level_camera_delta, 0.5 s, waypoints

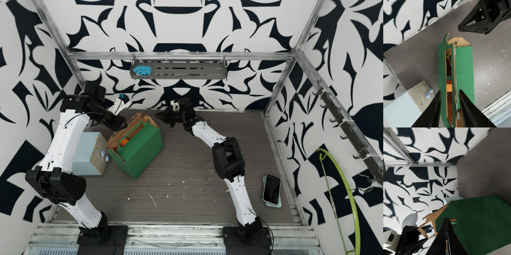R -169 691 625, -92 24 30, 22 97 -9, 0. L -301 621 507, 26 88 39, 83 0 -56, 35. Camera 914, 1 78 62, 100 -1 0

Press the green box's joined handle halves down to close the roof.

R500500500500500500500 L501510502498500500495
